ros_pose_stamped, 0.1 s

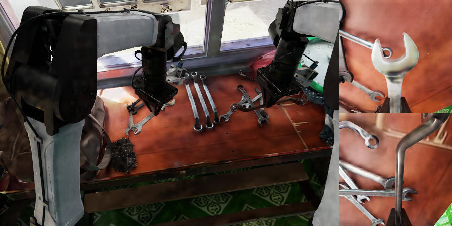R 393 -210 62, -6 5 -100, -91 -41 4, 6. L 350 102 65, -2 9 -100, -58 -81 -6, 13. Camera -80 0 553, 65 9 -75, 9 -100 -5
right_pose: {position: {x: 0.3932, y: -0.2104, z: 0.0619}, orientation: {x: -0.839, y: 0.542, z: 0.041, w: 0.003}}
right_gripper: {position: 0.0060}
left_pose: {position: {x: 0.3504, y: 0.1022, z: 0.0653}, orientation: {x: -0.951, y: 0.305, z: 0.025, w: 0.038}}
left_gripper: {position: 0.0128}

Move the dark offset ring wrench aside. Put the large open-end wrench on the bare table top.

right_pose: {position: {x: 0.3833, y: -0.2414, z: 0.0705}, orientation: {x: -0.886, y: 0.463, z: 0.007, w: 0.010}}
right_gripper: {position: 0.0000}
left_pose: {position: {x: 0.3377, y: 0.0823, z: 0.0712}, orientation: {x: -0.959, y: 0.284, z: 0.003, w: 0.015}}
left_gripper: {position: 0.0000}
